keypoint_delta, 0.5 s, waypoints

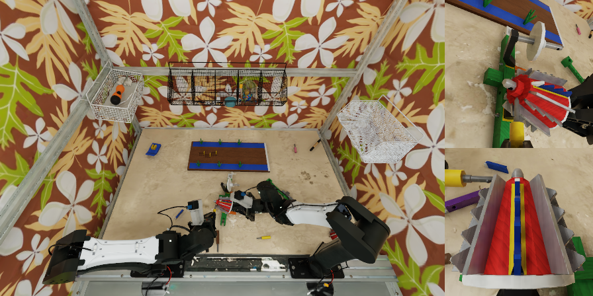R 55 805 320, -86 50 13, 16 2 99, 13. L -33 758 272, 41 44 80, 84 -53 -13, 10. Camera 874, 1 78 63, 100 -1 0

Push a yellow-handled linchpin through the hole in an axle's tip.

R499499503504503518500501492 L494510504481508507497496503
